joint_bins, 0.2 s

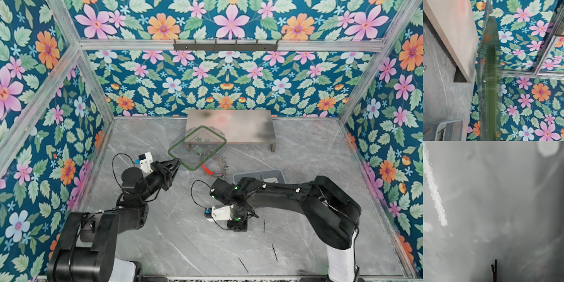R joints 53 115 73 -49 0 -29, 205 -20 13, -1 -1 -100, 99 -11 -1, 29. L joints -3 82 21 56 36 -88, 358 186 183, 77 -63 -10, 9 -6 99, 11. Camera -117 69 886, 63 0 -78, 0 -100 0

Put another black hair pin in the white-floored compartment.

129 128 128 128 129 127 69 128 128 128 128 128 128 0
